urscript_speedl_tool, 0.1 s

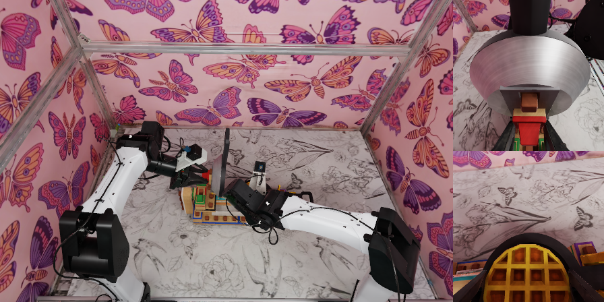R 101 726 436, 9 64 77, 99 2 -12, 83. L -55 632 429, 88 48 2, -2 9 -100, 31. Camera 879, 1 77 64, 100 -1 0

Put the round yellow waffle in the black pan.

speedl(in_tool([0.001, 0.001, -0.008, -0.06, 0.01, -0.01]), a=5) # right
rq_move(69) # right
speedl(in_tool([0.000, 0.000, 0.000, 0.00, 0.00, 0.00]), a=5) # left
rq_move(177) # left
